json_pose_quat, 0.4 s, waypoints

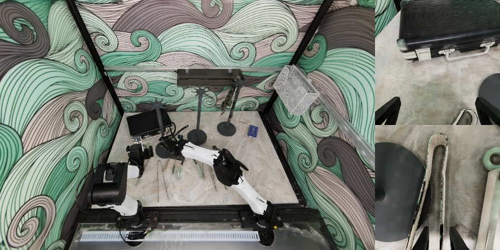R 351 127 24, 41 8 -91, -13 -98 -15, 25. L 377 343 64, 85 16 -51, 18 -98 -1, 94. Camera -130 60 887, 65 0 -76, 0 -100 0
{"right": {"position": [0.351, 0.127, 0.024], "rotation": [0.059, -0.973, 0.080, -0.208], "gripper": 0.025}, "left": {"position": [0.377, 0.343, 0.064], "rotation": [0.048, -0.865, -0.077, -0.493], "gripper": 0.094}}

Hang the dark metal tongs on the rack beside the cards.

{"right": {"position": [0.353, 0.126, 0.023], "rotation": [0.058, -0.973, 0.082, -0.208], "gripper": 0.021}}
